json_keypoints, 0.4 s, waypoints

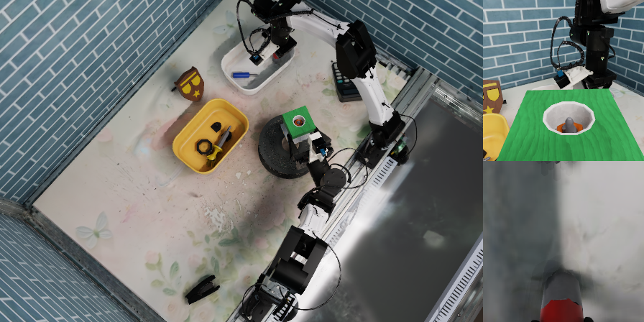R 448 -329 56, 1 0 -100, 99 -17 0, 26. L 196 -93 217, 87 -50 0, -50 -87 0, 72. Camera 72 344 1417, 17 -21 -96, -79 -62 0
{"right": {"points": [447.2, -329.1, 175.7, 425.1, -324.7, 55.6, 470.6, -332.4, 55.8]}, "left": {"points": [91.3, -33.8, 216.4, 172.8, -133.1, 217.0, 218.2, -53.4, 216.6]}}

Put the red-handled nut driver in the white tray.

{"right": {"points": [446.6, -329.1, 176.1, 418.3, -323.6, 55.9, 476.1, -333.5, 56.2]}, "left": {"points": [91.5, -33.5, 232.5, 182.6, -115.7, 231.4, 208.1, -71.6, 231.8]}}
